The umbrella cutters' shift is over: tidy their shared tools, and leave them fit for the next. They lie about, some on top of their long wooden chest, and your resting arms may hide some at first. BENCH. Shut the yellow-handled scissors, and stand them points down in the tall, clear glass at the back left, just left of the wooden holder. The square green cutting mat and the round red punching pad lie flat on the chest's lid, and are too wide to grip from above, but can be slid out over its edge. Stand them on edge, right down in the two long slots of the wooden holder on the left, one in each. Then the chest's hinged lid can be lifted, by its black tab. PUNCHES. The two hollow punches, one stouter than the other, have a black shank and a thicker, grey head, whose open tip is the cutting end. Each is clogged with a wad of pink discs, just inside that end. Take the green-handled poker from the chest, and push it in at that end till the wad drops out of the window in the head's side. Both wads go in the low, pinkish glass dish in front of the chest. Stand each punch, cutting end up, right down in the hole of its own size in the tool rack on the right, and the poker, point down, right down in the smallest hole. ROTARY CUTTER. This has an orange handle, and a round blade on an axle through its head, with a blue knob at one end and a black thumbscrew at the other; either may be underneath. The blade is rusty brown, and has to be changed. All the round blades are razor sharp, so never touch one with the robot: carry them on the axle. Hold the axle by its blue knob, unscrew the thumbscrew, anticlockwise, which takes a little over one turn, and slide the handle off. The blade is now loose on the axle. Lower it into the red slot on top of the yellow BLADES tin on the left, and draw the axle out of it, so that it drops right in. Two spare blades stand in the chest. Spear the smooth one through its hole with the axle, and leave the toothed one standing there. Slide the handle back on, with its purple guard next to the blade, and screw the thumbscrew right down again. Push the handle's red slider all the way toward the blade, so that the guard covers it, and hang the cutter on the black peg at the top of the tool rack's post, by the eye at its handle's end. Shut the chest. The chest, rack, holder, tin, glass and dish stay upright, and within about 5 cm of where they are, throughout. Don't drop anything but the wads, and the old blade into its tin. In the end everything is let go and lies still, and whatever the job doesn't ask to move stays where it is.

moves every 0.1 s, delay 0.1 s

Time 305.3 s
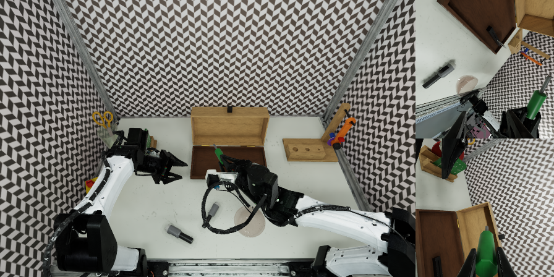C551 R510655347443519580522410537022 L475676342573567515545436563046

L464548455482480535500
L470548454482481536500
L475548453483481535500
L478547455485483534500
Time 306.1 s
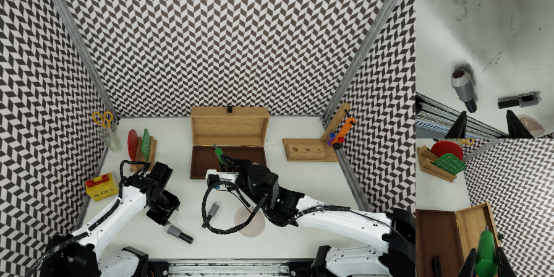C551 R510655347443518580522410537022 L466704314520598498554491584046

L488513487496494513500
L490507493498495508500
L492504497499495506500
L493502497499496505500
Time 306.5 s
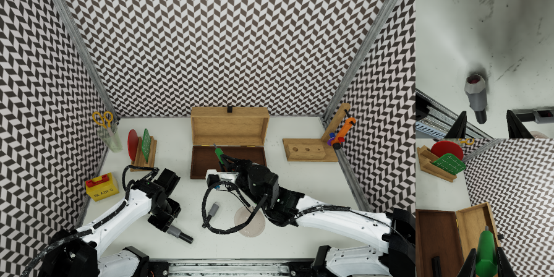C551 R510655347443518580522410537022 L465707311513599496552496585046

L494501497499497504500
L494501497499497504500
L494501497499498503500
L494500497499498503500
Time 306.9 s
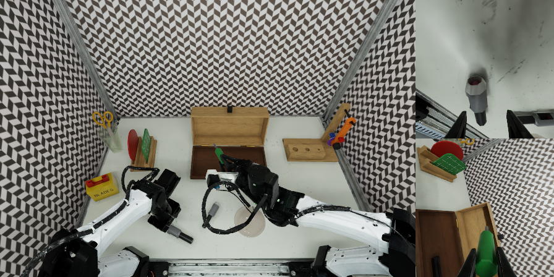C551 R510655347443518580522410537022 L465708312512599497551497586046

L495500496
L496500496
L497500497
L499500498
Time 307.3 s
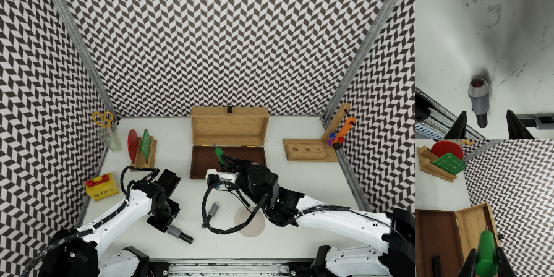C551 R510655347443518580522410537022 L464708311510599496550498587046

hold
hold
hold
hold
L502503503502498499514
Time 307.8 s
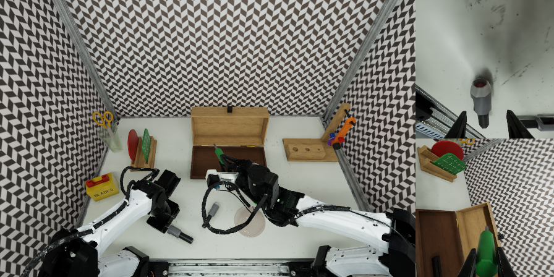C551 R510655347443519580522410537022 L463708311510599496550499587046

L503506506504496498514
L502513504504495498508
L501517503503495498500
L502518503503496498500
